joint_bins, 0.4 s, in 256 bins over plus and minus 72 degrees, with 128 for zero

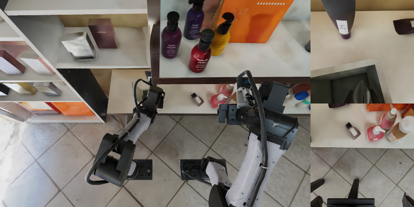R joints -21 64 92 -92 -9 -19, 196 -225 319, 47 0 -88, 1 -100 1, 92. L joints -22 85 41 -2 -11 -15, 365 65 97, 71 -9 -70, -7 -100 5, 17. Camera -21 49 920, 38 1 -92, 0 -100 -1

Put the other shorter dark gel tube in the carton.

128 128 128 128 128 128 255 108 114 128 118 112 95 112
